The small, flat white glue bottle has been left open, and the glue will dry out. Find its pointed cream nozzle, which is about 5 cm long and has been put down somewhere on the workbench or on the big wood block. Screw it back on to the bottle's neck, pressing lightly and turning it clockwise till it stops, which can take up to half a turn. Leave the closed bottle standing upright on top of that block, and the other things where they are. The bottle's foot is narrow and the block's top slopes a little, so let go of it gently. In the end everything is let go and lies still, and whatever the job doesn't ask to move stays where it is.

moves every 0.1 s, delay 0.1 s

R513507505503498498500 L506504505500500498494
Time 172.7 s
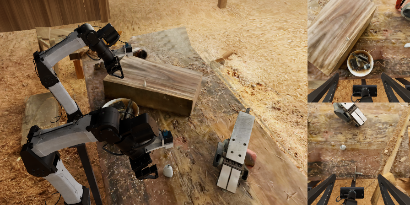C542 R501676366546588512526500403094 L463676499545588514527502404095

R525515510506496496500 L512508509500500495494
R543529518511491493495 L521515516501499491488
R557536524515488490495 L528516522502499487491
R563541528519484484493 L532515527504500483485
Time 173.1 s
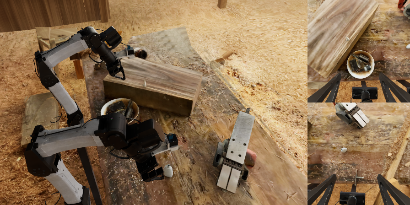C542 R509686369546587521530507405090 L466684502545588513529500404081

R565540531521481479500 L534510529506501480489
R558543533523478474493 L533509530507502478483
R553542534525474469495 L532508530508502476488
R532543535526470463491 L529508531510503475482
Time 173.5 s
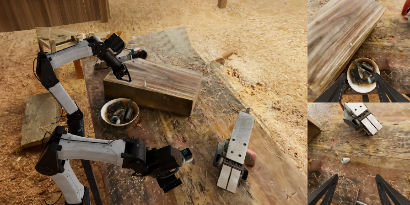C542 R523708376550574545545522414082 L472694511554582516531498405060

R514540534527467458493 L527507531511503475488
R488529533525465455491 L525506529513503475485
R472517532523464452495 L525505526513504475491
R474509529518468453500 L524502520513504478493
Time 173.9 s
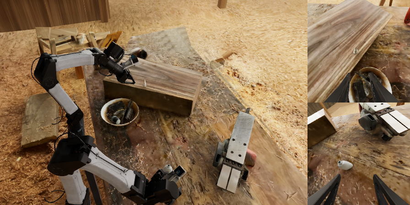C542 R517732385549541577574527438072 L476707519567571521532497405040

R480509527515471457500 L525498516512504481500
R492505521510478464500 L523493512511503484500
R496502516506483470500 L520495510509503487500
R499491510503489477500 L515495506506503491500
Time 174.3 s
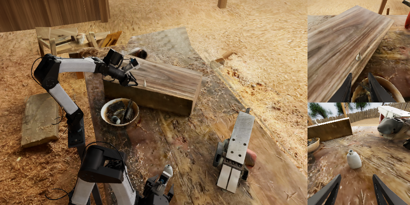C542 R514740390543522588588514454072 L480710522574563525531501405038

R499488507502492483500 L512493504504502493500
R498489506501494489500 L509490502503502494500
R496494505501495494500 L507491501502502495500
R496498505501496497500 L506494500502502496500
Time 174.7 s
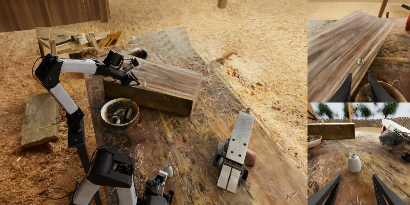C542 R515737391542516590591502458072 L481709523576560526531502405038

R496500504501497499500 L505494500501502496500
R496501503 L504496499501502497500
R498501502 L503498500
L502499499
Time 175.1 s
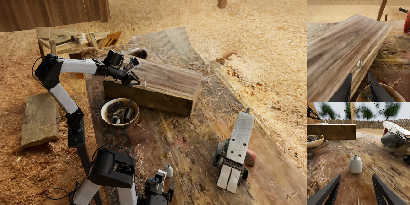C542 R514737392539514591592501460072 L483708523578557525529502404038

hold
hold
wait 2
R502505505 L504504502
R504509511500499500500 L508507503502500501500
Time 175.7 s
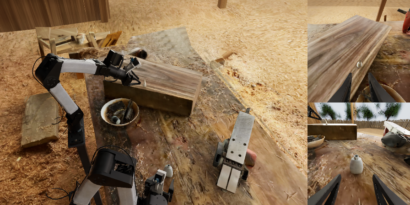C542 R514738393538514591592501461072 L483709523578557525529502404038

R507512518 L512510505
R511510518500501498500 L513509505503499500500
R513507515500503497500 L513507506504499500500
R513502508500504497500 L509503506504498499500
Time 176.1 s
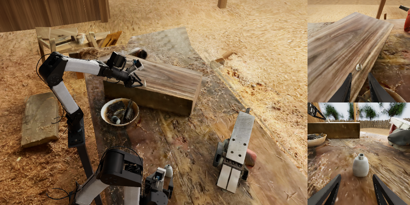C542 R513742399534514593594502465072 L486712523578558524528502404038

R513499506500504497494 L507502506504498500500
R513497505500504498494 L506501506503498500500
R512499506500504499500 L506502505
R511501507500504500500 L506502505
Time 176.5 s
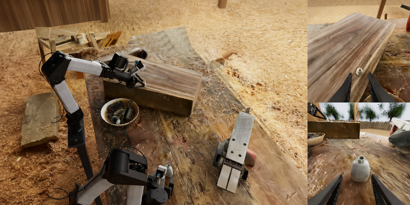C542 R515743402535513593594500465066 L488714524578558525528504404038

R510501504500504500500 L506499504
R510501504500504500500 L506498505503498499500
R510501504500504500500 L507497505503498499500
R509501504500504500500 L507498506502498499500
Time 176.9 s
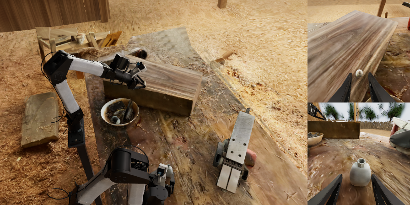C542 R516743404536513592593499464066 L490715525578557525528504404038

R508500502500503500500 L505498505
R507499499500504500500 L504496504
R508498498500504500500 L503494504
R507499498500503501500 L503494504
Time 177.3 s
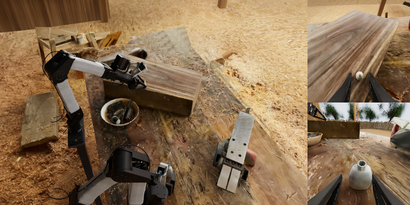C542 R517744405536513592593499464066 L490716525578558525528504404038

R506499498500503501500 L503494504
R505499499 L503494504
R503500499 L503494503
R502499499 L503494503
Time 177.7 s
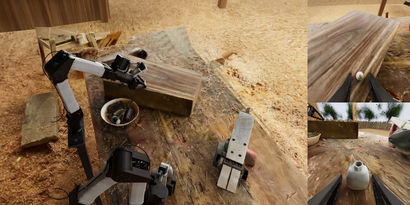C542 R518744405538514591592500462066 L490716525577558526529505404038

L502495502
L501497501
hold
hold
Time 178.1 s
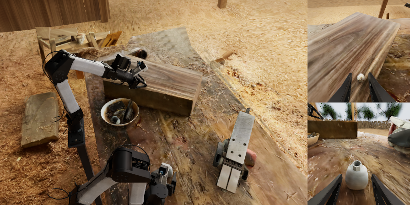C542 R518744405538514591592500461066 L491715526578557527530505405038

hold
R500499500500500499460 L500500499500501500492
R500499500500500499460 L500500498500500500492
R500499500500500500460 L500501498500501500476
R500499500500500500460 L500500498500500500480
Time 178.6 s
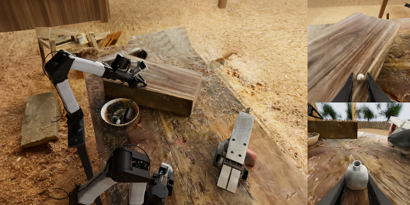C542 R518744405538514591592500461044 L491715525578557527529505405022

R500499500500500500460 L499500499500500500489
R500499500500500500460 L499500500500500500494
L499501499500500500494
L499501500500500500494
L499501500500500500504
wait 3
R501491500 L500490499
R501482500 L500479499
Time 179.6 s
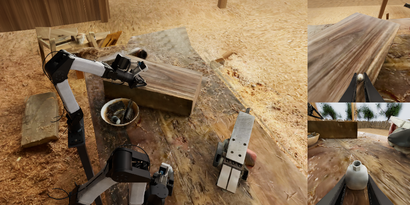C542 R519742405538514591592500461044 L491714525578557527529505405017

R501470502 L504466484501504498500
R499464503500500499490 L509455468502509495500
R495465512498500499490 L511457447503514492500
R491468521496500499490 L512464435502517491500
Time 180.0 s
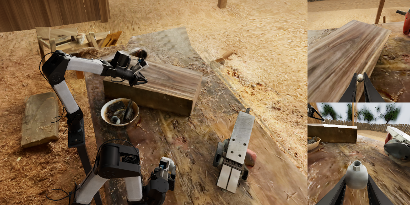C542 R520728407539511591592493461044 L495701515584550522520508402017

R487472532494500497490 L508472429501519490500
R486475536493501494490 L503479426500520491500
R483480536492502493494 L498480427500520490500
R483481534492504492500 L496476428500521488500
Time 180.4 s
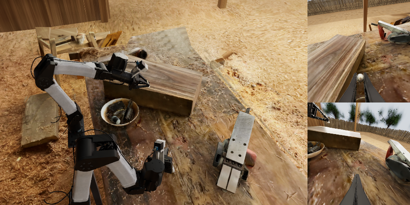C542 R514714420537511592592482465000 L496694491591541503500509400017

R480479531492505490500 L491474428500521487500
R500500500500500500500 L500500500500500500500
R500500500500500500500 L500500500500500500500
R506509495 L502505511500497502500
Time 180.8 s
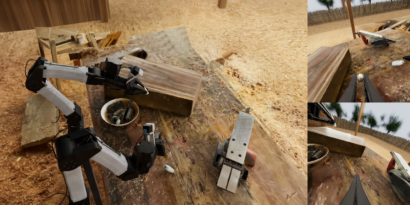C542 R511710424538511592591477465000 L496692483593536496492509401017

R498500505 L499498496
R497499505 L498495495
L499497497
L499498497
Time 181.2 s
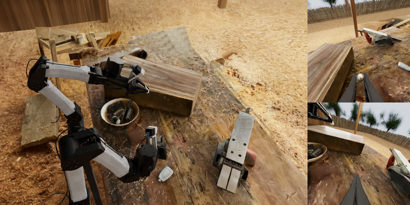C542 R511710425537511592591477466000 L496691483593536496492509401017

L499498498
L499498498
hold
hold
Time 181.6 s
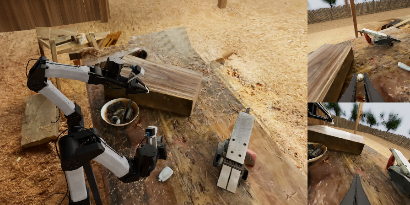C542 R511710425537511592591477466000 L496691483593536495491510401017

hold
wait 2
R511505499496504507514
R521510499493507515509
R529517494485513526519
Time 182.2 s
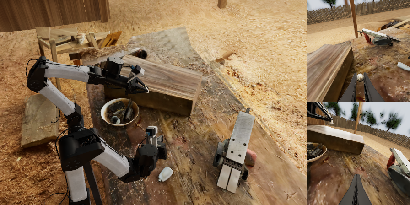C542 R513710425538514591591480465010 L496691483593536495491510401017

R529524488480517535511
R520532481474519541520
R510541475470519545513
R499549470466518547520
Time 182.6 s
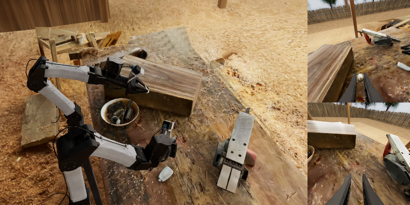C542 R525710423546540579587497451032 L496691483593536495491510401017

R492553467463517548514
R484560465459515548519
R477561462457514548512
R468557458455511546512
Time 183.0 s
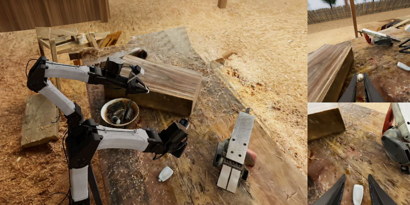C542 R530719418535577553577509437057 L496691482593536495491510401017

R463549455454509544506
R460547455452506542500
R458547456451504541500
R461544462459501535500
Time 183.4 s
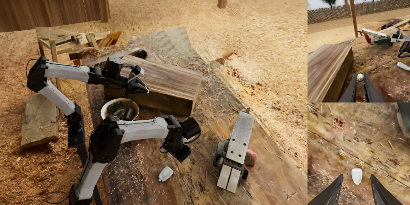C542 R528731412508598516569506428062 L496691482593536495491510401017

R463539467467500529500
R468522472478500520500
R476507479486501513500
R482500485492501509500
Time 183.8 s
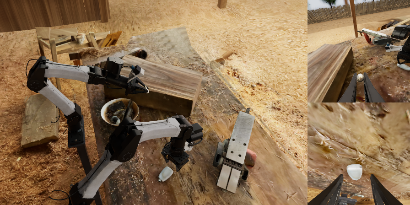C542 R522741407489599492568502427062 L496691482593536495491510401017

R486499489494500507500
R487500491495500507500
R487500491496500507500
R488501493497500506500
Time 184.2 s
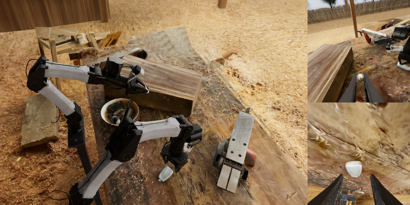C542 R521740406486599490568502427062 L496691482593536495491510401017

R490503494497500505500
R493503496498500504500
R496503497499500503500
R498503498
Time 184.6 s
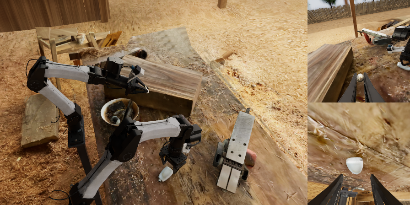C542 R519741404482598487568503427062 L496691482593536495491510401017

hold
hold
hold
R498504501501497499500
R496509501501493499500
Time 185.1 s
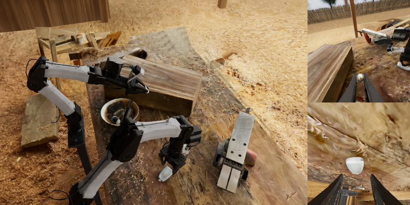C542 R518741404482598487568503427062 L496691482593536495491510401017

R495514501502492498500
R500512503503492496500
R504506506504492494500
R508500508504494493500
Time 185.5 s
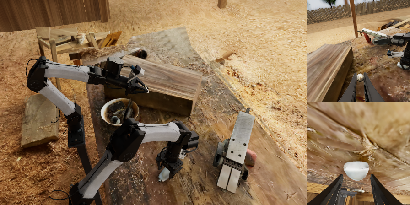C542 R515749403478596485571505430062 L496691482593536495491510401017

R509498507504495493500
R508498506503497494500
R506497505503497495500
R506498504503498495500
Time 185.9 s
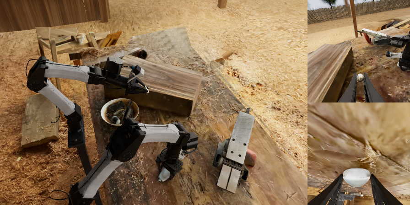C542 R515751403480597486573505431062 L496691482593536495491510401017

R505501504503498495500
R505500504502498495500
R505500504502498496500
R505500504502498496500
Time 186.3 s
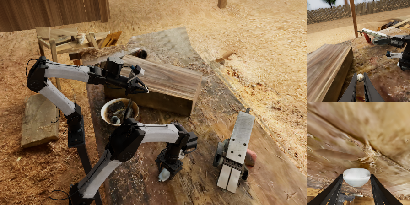C542 R515751403481597486573504432062 L496691482593536495491510401017

R505500504502498496500
R505500504502498496500
R506500504502498496500
R506500504502498497500
R506500504502499497500
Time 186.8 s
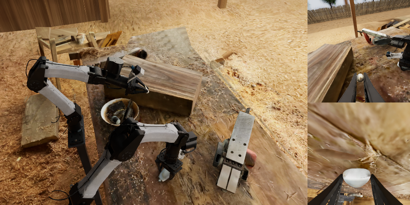C542 R516751403483597485574503432062 L496691482593536495491510401017

R504500503502499498500
R503499503
R501499502
hold
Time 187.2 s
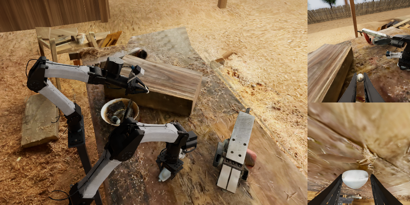C542 R517751404485598486574502433062 L496691482593536495491510401017

hold
hold
hold
R498499501501500501460
R497499502501500501460
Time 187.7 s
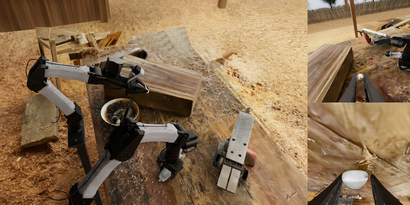C542 R517751404486598487575502433045 L496691482593536495491510401017

R496499501500500501460
R496499500500500501460
R496499500500501501460
R496499500
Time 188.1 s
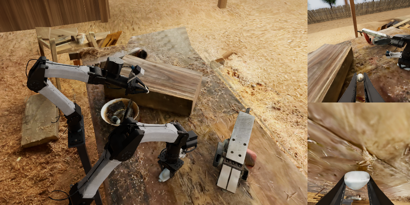C542 R517751404486598487575502433045 L496691482593536495491510401017

R496489501 L502497499494498502500
R497479501 L504494497489497504500
R499462504501502498490 L508489494481494507500
R502447506501504495490 L510485493476492509500
